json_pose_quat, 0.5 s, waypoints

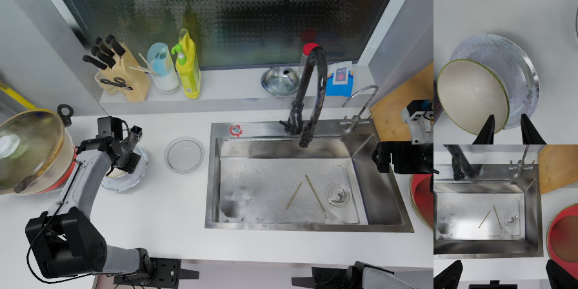R 269 -354 526, 47 -1 -88, 1 -100 2, 95. L 329 404 340, 27 23 -94, -27 -91 -30, 31. Camera -1 0 1068, 48 12 -87, 6 -99 -10
{"right": {"position": [0.269, -0.354, 0.526], "rotation": [0.007, 0.971, 0.007, 0.240], "gripper": 0.095}, "left": {"position": [0.329, 0.404, 0.340], "rotation": [0.136, -0.971, 0.157, -0.115], "gripper": 0.031}}

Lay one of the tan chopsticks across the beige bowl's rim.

{"left": {"position": [0.306, 0.222, 0.321], "rotation": [0.060, -0.964, 0.200, -0.162], "gripper": 0.024}}
